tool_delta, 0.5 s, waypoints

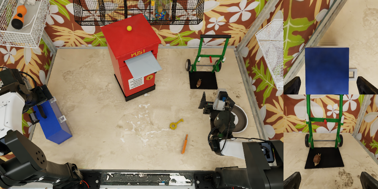R 327 732 363, 16 15 98, 99 -8 -15, 92. L -483 719 338, -22 92 34, 83 0 55, 92. Camera 855, -1 89 45, 100 2 0

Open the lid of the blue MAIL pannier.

L499497523501501499500
